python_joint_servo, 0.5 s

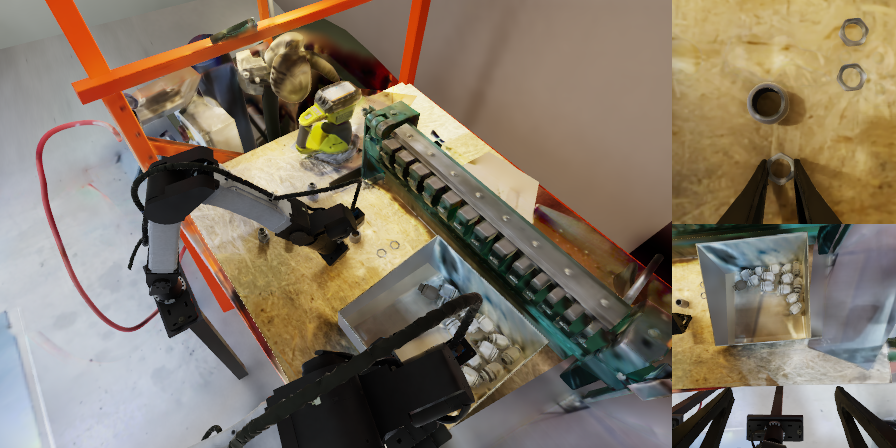R joints -12 77 98 -84 -6 -11, 275 -271 314, 47 1 -88, 0 -100 -1, 93. L joints -20 111 62 -15 -12 -23, 413 115 14, 48 5 -88, 10 -100 0, 26. Camera 137 -301 875, 30 47 -83, 85 -52 1
right.servo_j([-0.212, 1.340, 1.708, -1.460, -0.113, -0.191])
right.gripper.move(0.093)
left.servo_j([-0.350, 1.940, 1.089, -0.263, -0.211, -0.403])
left.gripper.move(0.026)

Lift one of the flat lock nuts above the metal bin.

right.servo_j([-0.206, 1.337, 1.705, -1.456, -0.104, -0.712])
right.gripper.move(0.038)
left.servo_j([-0.333, 1.855, 1.104, -0.363, -0.126, -0.451])
left.gripper.move(0.000)
